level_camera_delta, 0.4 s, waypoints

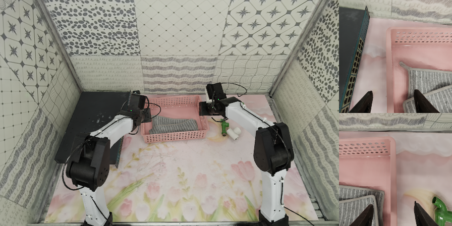R 191 772 651, -12 80 59, 99 8 10, 56. L -135 769 613, 2 73 69, 99 -9 7, 57. Camera 886, 0 78 63, 100 -1 0

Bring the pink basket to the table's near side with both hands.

R498502500499500500501 L499500503500498501499
